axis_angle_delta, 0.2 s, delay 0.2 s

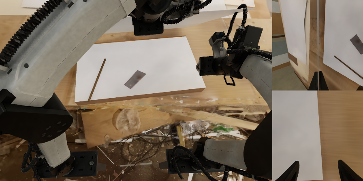R 336 -303 111, 55 4 -83, 5 -100 -2, 68. L 337 -39 339, 68 -1 -73, -73 -7 -68, 3. Camera -26 -1 617, 46 -3 -89, -3 -100 2

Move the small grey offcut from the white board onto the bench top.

right position: -0.5 6.3 -0.2; rotation: -0.10 -0.25 -0.96 15.1
left gripper: 0.0
